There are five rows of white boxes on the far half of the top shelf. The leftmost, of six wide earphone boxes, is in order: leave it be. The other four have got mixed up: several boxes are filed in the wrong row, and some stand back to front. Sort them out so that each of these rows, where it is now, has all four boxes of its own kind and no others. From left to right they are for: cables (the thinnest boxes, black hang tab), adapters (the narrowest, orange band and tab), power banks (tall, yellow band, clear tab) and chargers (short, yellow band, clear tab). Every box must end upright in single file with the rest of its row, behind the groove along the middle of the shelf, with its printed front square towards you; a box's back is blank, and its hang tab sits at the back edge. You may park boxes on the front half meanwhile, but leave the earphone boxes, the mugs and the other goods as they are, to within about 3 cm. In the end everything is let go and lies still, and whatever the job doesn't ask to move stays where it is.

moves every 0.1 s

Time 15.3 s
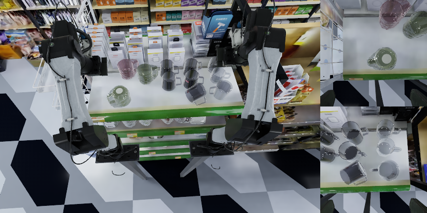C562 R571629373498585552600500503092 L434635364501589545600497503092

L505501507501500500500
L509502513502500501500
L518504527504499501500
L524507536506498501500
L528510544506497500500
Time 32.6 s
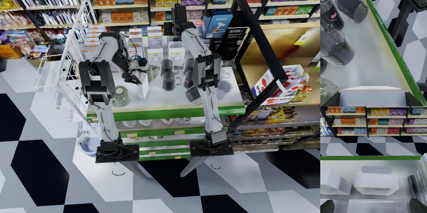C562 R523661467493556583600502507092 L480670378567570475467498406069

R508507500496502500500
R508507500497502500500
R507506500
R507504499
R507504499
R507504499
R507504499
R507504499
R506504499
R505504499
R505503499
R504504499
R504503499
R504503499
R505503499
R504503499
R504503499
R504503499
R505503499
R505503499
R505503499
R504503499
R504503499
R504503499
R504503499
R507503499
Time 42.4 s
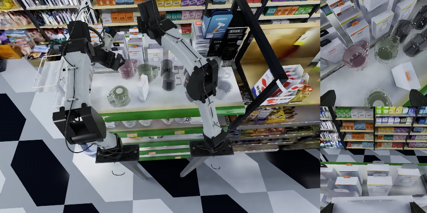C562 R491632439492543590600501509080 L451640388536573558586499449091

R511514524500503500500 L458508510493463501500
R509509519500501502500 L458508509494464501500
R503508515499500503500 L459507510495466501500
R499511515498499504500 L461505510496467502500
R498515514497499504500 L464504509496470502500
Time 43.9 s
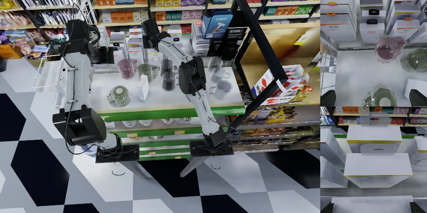C562 R493671451495562578600500506080 L436641391504578563600495500091

R502488502502500502500 L488501510500496503500
R501488502502500502500 L489501510500496503500
R501488502502500502500 L491501508499496502500
R501488502502500502500 L491500508500496502500
R501487502502499502500 L491500508500497502500
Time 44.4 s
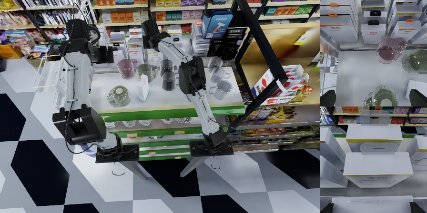C562 R493671451495562578600500506080 L435641391503578563600496500091

R501486502503499502500 L492501507499497502500
R501486502503499502500 L492501507500497502500
R501487502502499502500 L492501507500497502500
R502487502502499502500 L492502507499497502500
R501486502503499502500 L493502507499497502500
R501486502503499502500 L493502507499497501500
R502487502502499502500 L492502507499497501500
R502487502502500502500 L492501507499497501500
R502486502502499502500 L493501507499497502500
R502486502503499502500 L493501507499497502500
R501486502503499502500 L493502506499497501500
R502487502502500502500 L492502506499497501500
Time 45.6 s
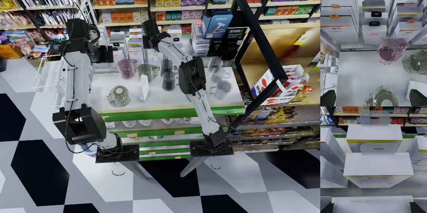C562 R493671451495562578600500506080 L435641392502577563600497501091

R502487502 L493502506499497501500
R502486502502499502500 L493503506499497501500
R502486502502499502500 L493503506499497502500
R501486502502499502500 L493503506499497502500
R501486502502499502500 L493502506
R502486502502500502514 L492503506499497501500
R502486502502499502513 L492502506
R501486502502499502509 L493503506
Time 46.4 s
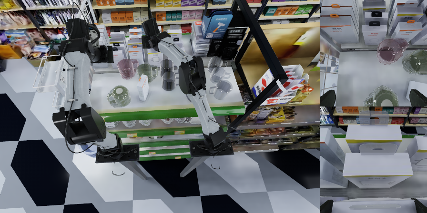C562 R493671452495562578600500506091 L435641392502577563600497501091

R501486501502499502500 L494502506
R501486501502499502500 L493502506
R501486502502499502500 L493503506
R500485501503500502500 L493503506
R499485500503500502500 L493503506
R499473499505500502500 L493502506
R498462499507500502500 L493503506
R503447499509500502500 L493503506
R508433500512500502500 L493502506
R522424494511499502500 L493503506
R534418488510499502500 L493503506
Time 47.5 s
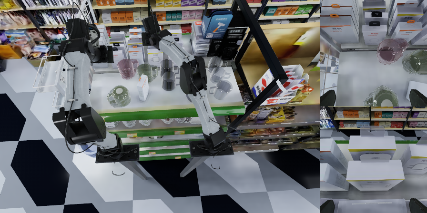C562 R494663451495559581600501505092 L435641392502577563600497501091

R550430481505498502500 L493502506
R561452478498497501500 L493503506
R561479476493495500500 L493503506499498502500
R556497475490494500500 L493503506
R538515477492493500500 L493503506
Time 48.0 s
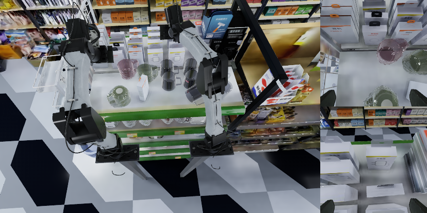C562 R520653445498563578600501502092 L435641392502577563600497501091

R524524481495493501500 L493503506499497501500
R510528486499493501500 L493503506499497501500
R504528488500493501500 L494501505
R501519489501494501500 L494500505
R502509491502495501500 L494500505
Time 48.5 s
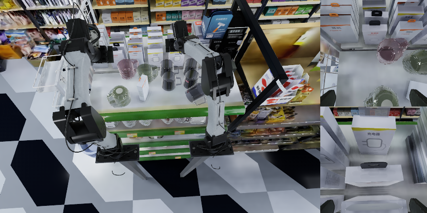C562 R525672442495567574600501506092 L435642392502578563600497501091

R502493494503496501500 L494500505
R502484495503497501500 L494500505
R501479496504497501500 L494500505
R501479496504497501500 L494500505
R501479496504497501500 L495500504
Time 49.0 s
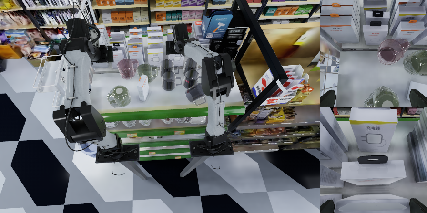C562 R525674441495568573600501506092 L434642393501578562600497502091

R501479496504497501500 L496499502
R501480496504497501500 L497499501
R500482498503498501500 L498499501
R500489499 L498499501
R499497499 L498499501
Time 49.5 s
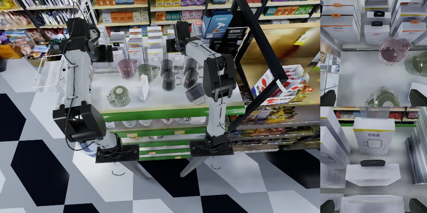C562 R526670441493565575600502508092 L434642393500578562600497503091

R499497499
R499498499
R499498499 L498499501
R500498499
R500498499
R500498499
R500498499
R500497499
R500498499
R500498499
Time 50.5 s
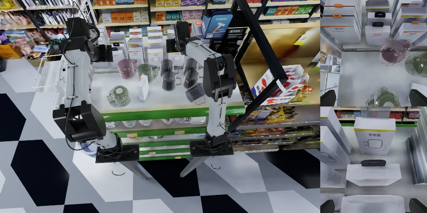C562 R525670441493565575600502508092 L433642393500578563600498503091

R500498499
R500498499
R500497499
R500497499
R500498499
R499505499
R498513498500501500500
R498519497
R498521497
R499521498
R499521499
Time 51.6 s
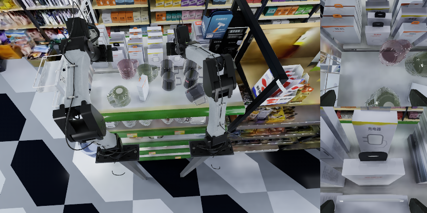C562 R526674440492565576600502508092 L433642393500578563600498503091

R499523499
R498525499
R498523499
R498521499
R499519500
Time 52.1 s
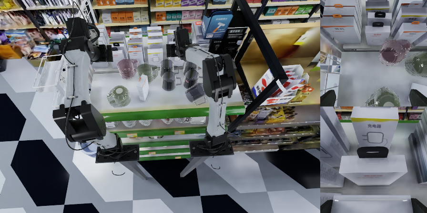C562 R526676440492563577600503508092 L433642393500578563600498503091

R499519500
R498519500
R498519500
R498519500
R498519500
R498519500
R500519499497501499500
R500516499
R500508499
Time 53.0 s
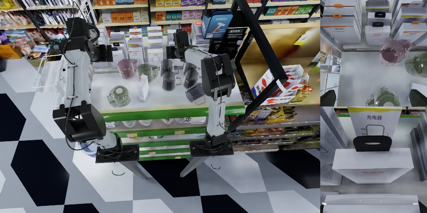C562 R526681440492565575600502508092 L433642393500578563600498503091

R500502500
hold
hold
hold
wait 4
R500501500500501500494
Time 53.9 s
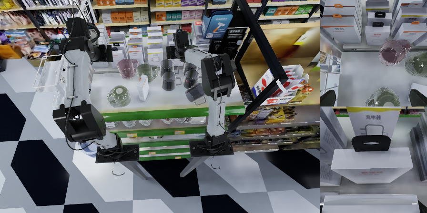C562 R526681440493565576600502508091 L433642393500578563600498503091

R499502500500500500494
R500502500500500500488
R500502500500500500488
R499502500499500499488
R499502500499500499488
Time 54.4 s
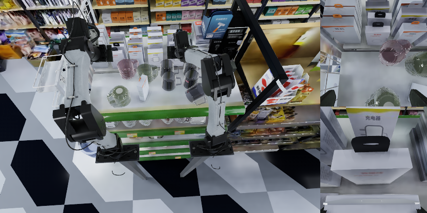C562 R526681440493565576600502507083 L433642393500578563600498503091

R499501500499500500494
R499501500499500500494
R499495501499499500494
R500488502500499500504
R500477504
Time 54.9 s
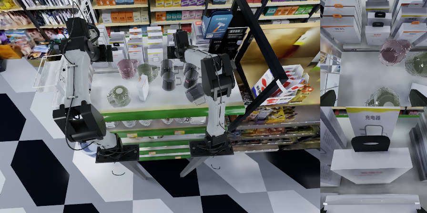C562 R526681440493565575600502507083 L433642393500578563600498503091

R501467506
R501453507
R499441510505499501500
R498430511507499502500
R498424510508499502500
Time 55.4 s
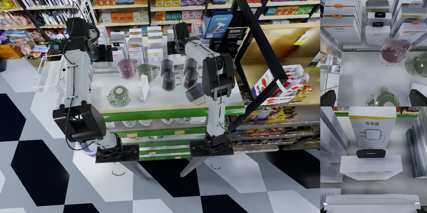C562 R526672439495570571600500507083 L433642393500578563600498503091

R499420509508499502500 L507501504501500500500
R500417507508499502500 L514501509503500500500
R500417498508499503500 L529504518505500500500
R500422487508499502500 L544509524505500500500
R506437468506499502500 L553517527505499500500
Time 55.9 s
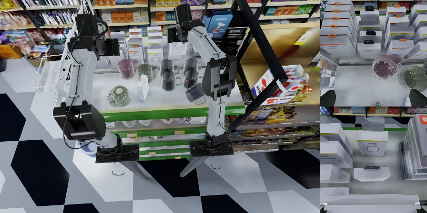C562 R526653438495571570600500507083 L443636402500569573600499501091

R512438452508499502500 L554525528503497500500
R522442440509499503500 L553527528503496500500
R530454436508500503500 L552526528504495500500
R533469439507500502500 L551525528504494501500
R534479442505499501500 L550525528504495501500
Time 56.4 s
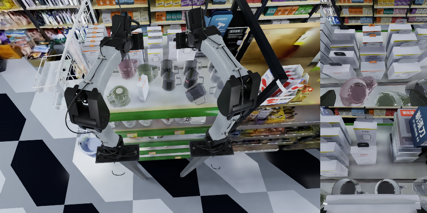C562 R536643415496568573600501505083 L467641418501559581600498501091

R535483444504499501500 L549521529505495502500
R533481445505498501500 L550511531508495502500
R531481445505497502500 L551502532510495501500
R529483444504496501500 L552501532511496501500
R527487446503496501500 L551503532510496501500
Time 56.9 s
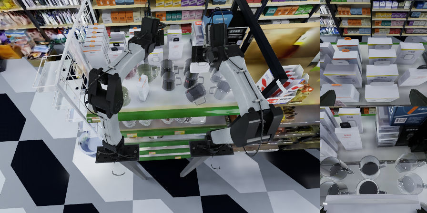C562 R552641393498567574600501502083 L489644434499548588600498503091

R524488449503495501500 L551506531510496502500
R517489459503495501500 L552506531509497502500
R511490468504495501500 L552506530509497503500
R503491481503494500500 L552507530509497503500
R499493488502495500500 L552509529509497503500
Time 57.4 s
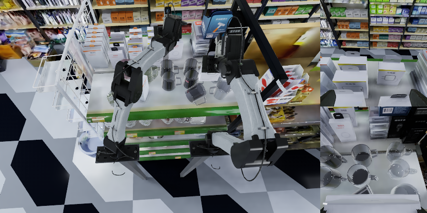C562 R560640381498567575600502502083 L511645450496534594600497505091

R496493493502495500500 L545524523504498503500
R497493494502496501500 L537538518500499503500
R497492494502496501500 L524548509494499503500
R497492494502496501500 L516551504491500503500
R498492494502496500500 L511542499492500501500
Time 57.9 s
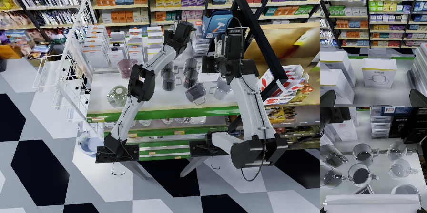C562 R559641381497567574600502503083 L521661457494537593600501506091

R498492494502497500500 L511532498494500499500
R498492494502497500500 L510520497496501499500
R499492494503497501500 L510513497
R499492494503497501500 L509510496
R498491494502497500500 L509509496
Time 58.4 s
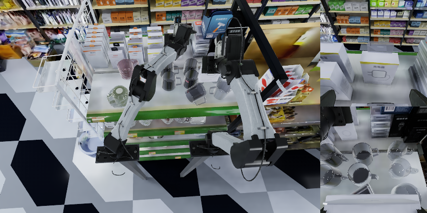C562 R559641381497567574600502503083 L521665458493539592600500507091

R498490495503497500500 L509509496
R498489495503497500500 L509510496
R498489495503497500500 L509510496
R498489495503497500500 L509509496
R498489495503497500500 L509510496
R498489495503497500500 L509509496
R498489496504497501500 L509509496
R498490497503498501500 L509509496
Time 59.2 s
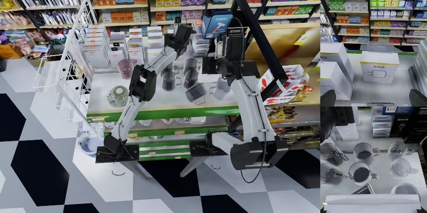C562 R559640380495566575600502505083 L521665458493539592600499508091

R499493499 L509509496
R499495500 L509510496
R499495500 L509509496
R500495500 L508508496
R500495501 L506506497
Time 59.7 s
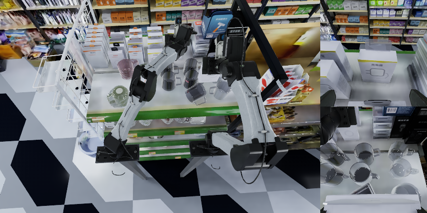C562 R559640379495566575600502505083 L522666457494540592600500507091

R500494501 L505506498
R500494501 L504506498
R500495501 L505505498
R500494501 L504505498
R500494501 L504505498
R500494501 L504505498
R500494501 L504505498
R500494501 L504505498
R500494501 L504511498497501500500
R500494501 L503516498495502500500
R500495501 L504521498495502500500
R500497501 L504522498496502500500
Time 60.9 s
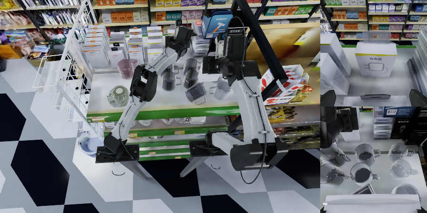C562 R559639379494566575600502506083 L523670457495543590600500505091

L502522499
L501526499
L499534497497500501500
L498537496496500502500
L498529496496500502500
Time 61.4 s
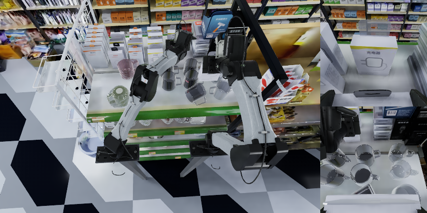C562 R559638380494565575600502506083 L524676457497544590600498504091

L498519497497500502500
L499514497
L498514497
L498514497
L498514497
L498514497
L498514497
L498514497
L499511498
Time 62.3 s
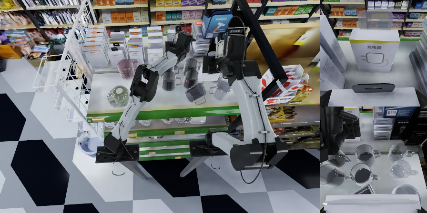C562 R559638380494565575600502506083 L523679456496545589600500504091

L499506499
L500503499
L500503499
L500503499
L500503499
L500503499
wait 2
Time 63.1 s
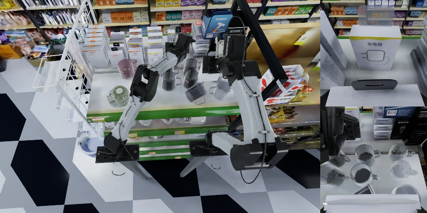C562 R559638380494565575600502506083 L523680456496546589600500504091

hold
L500500500500500500494
L500499500500500500494
L500499500501500500488
L500499500501500500488
L500500500500500500488
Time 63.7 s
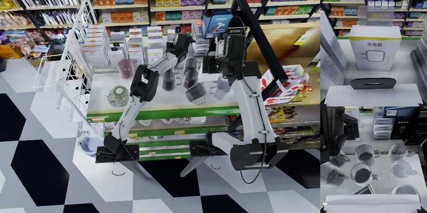C562 R559638380494565575600502506083 L523680456496545589600499505078

L499500499499500500488
L499499499499500500494
L500499499499500501494
L500493499499500501494
L500486498499500501504
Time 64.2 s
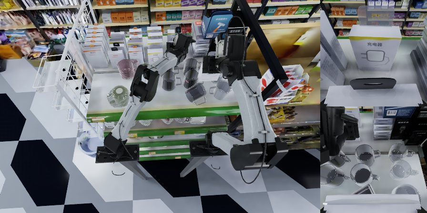C562 R559638380494565575600502506083 L523680456496545589600499505078

L500475496
L501464494502500500500
L502451491505500499500
L502439488506500499500
L502424484508501499500
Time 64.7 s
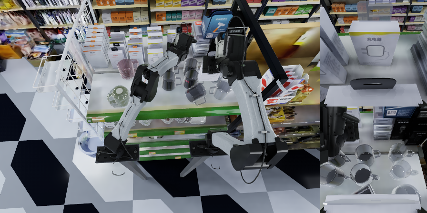C562 R559638380494565575600502506083 L524679453495549587600503504078

L500410483511500498500
L496400482513499497500
L493399480513498498500
L492406472510498498500
L492413465507498499500
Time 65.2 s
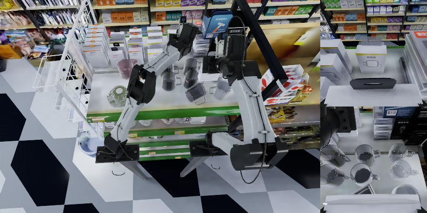C562 R559638380494565575600502506083 L526657446497543590600502503078

L481421457504499499500
L470426453503499497500
L446436462504498496500
L430445474505498495500
R495500507 L422457483504499496500
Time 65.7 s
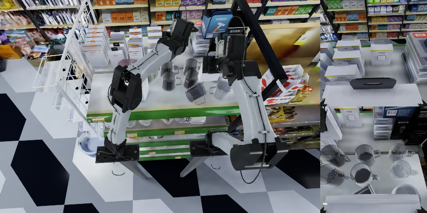C562 R559638380494565575600502506083 L517643431498545589600502501078

R490500514 L417466488503500498500
R483499527 L422470487503502499500
R477497538 L429470484503504499500
R474496546502503501500 L432468484503505499500
R473497548502504501500 L432467484504506499500
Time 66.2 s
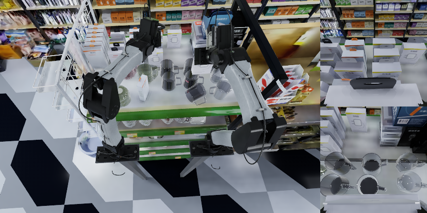C562 R550639393492567574600502509083 L481641427496547588600501504078

R472496549502504501500 L433468484504506499500
R471496550502504501500 L435470483504506499500
R470495551502504501500 L438471482504507500500
R469495552502504501500 L439472482504507500500
R469495553502504501500 L440473481504508501500
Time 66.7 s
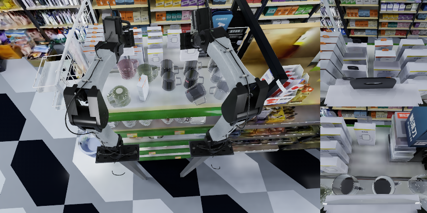C562 R537638415492566575600502509083 L452637423497548588600499505078

R469496553502504501500 L441474481504508501500
R472502553501504500500 L443475480504508501500
R475508555501503500500 L445475481504509501500
R484516555502503500500 L452488482504509502500
R491522554502503500500 L460497484506509502500
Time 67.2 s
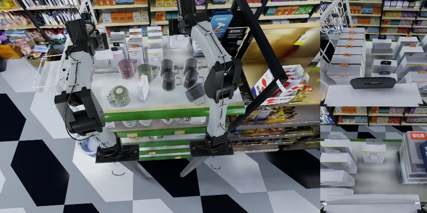C562 R526640439493565576600502508083 L424638417499550587600497503078

R496529548 L479518488506508502500
R499533544 L495535490504507502500
R502537537 L504542491502506502500
R503539532 L503540492503504502500
R502540528 L500539494503503502500
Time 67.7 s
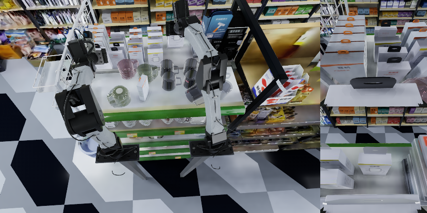C562 R524653454494564577600502506083 L422655415503547588600498498078

R500539526 L499543496
R500538524 L498544497
R500536524 L497542497
R500534521 L497530497
R500532518 L497520498
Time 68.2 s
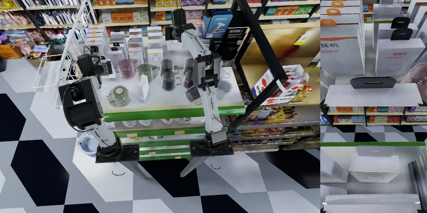C562 R524668463495564577600501505083 L422674414504547588600498497078

R500528513499499501500 L496507498
R500524510 L496499499
R500515507 L496494500
R500508504 L496493500
R500503503 L496493500
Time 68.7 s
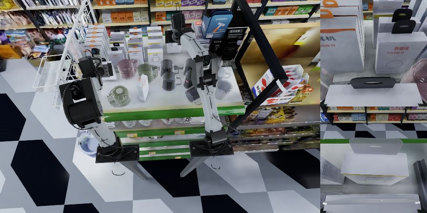C562 R523676466494565576600502506083 L423678414504547588600498497078

R500504502 L496493500
R500504502 L496494500
R500504502 L496494500
R500504502 L496494500
R500504502 L496494500
R500504502 L496494500
R501504502 L496494500
R501505501 L496494500
R501505501 L496494500
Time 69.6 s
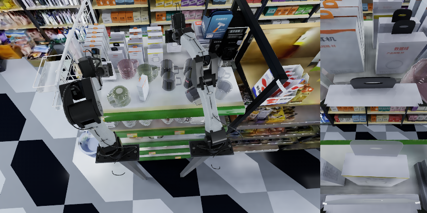C562 R523676467494564576600502506083 L422678414504547588600498496078

R501504500 L496494500
R500504500 L497494500
R501504500 L497494500
R501504500 L497494500
R501504500 L497494500
R501504500 L496494500
R501504500 L497494500
R501504500 L498494500
R500504500 L499494501
R500504500 L499495500
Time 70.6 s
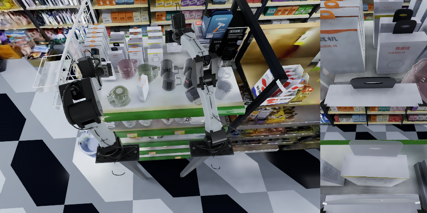C562 R523676467494564576600502506083 L422678414504547588600498496078

R500504500 L499494500
R500502500 L499495500
L499495500
L499495500
R501506500 L499501500
R501511501 L499508499
R502516500 L499512498
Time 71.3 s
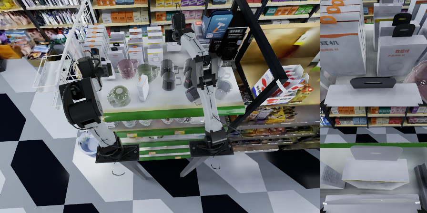C562 R523675468493563578600503506083 L422677414504544590600500496078

R502523497497500499500 L500516497
R502524495495500499500 L499512497
R502521495495500499500 L499507498
R501516495496500499500 L499504499
R501514495497500499500 L499504499
